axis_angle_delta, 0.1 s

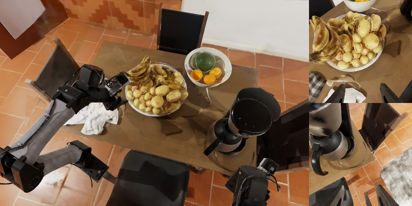R 264 -255 250, 68 -11 -73, -14 -99 2, 52. L 283 288 215, 64 -28 -72, -43 -90 -3, 56. Camera 21 -54 934, 38 26 -89, 57 -82 0

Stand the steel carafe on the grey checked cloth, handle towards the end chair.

right position: 0.6 -1.6 1.7; rotation: 0.17 0.63 0.76 6.6; gripper: 5.2
left position: -0.6 -2.7 -1.1; rotation: -0.28 0.16 0.95 5.7; gripper: 5.6
